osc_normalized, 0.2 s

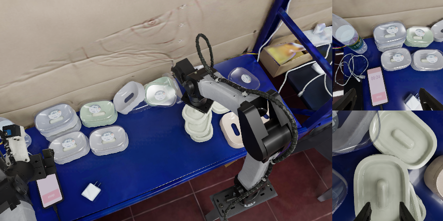R 340 -242 75, 16 -25 -95, -81 -58 2, 40. L 297 297 223, 65 -11 -75, -16 -99 0, 91. Camera -41 45 922, 42 -17 -89, -38 -93 0

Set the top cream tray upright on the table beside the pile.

[0.013, -0.005, -0.034, -0.001, -0.004, -0.002, 0.15, 0.000, 0.000, 0.000, 0.000, 0.000, 0.000, -0.93]
